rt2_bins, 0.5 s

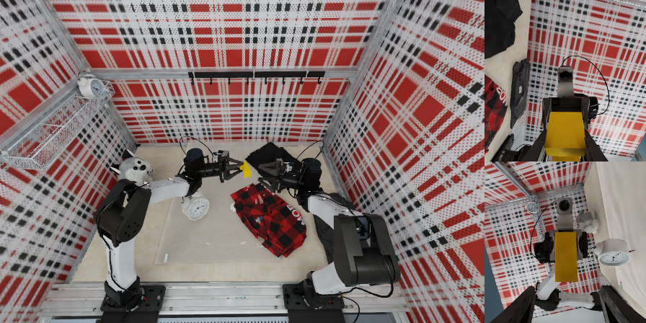R 372 -143 225, 36 93 -8, -20 0 -98, 63. L 413 -63 217, 15 -99 -4, 20 -1 98, 29. Camera -48 -67 793, 65 0 -76, -1 -100 -1

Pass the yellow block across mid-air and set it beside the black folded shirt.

0 128 128 127 128 128 128 84 128 127 128 128 128 128 254
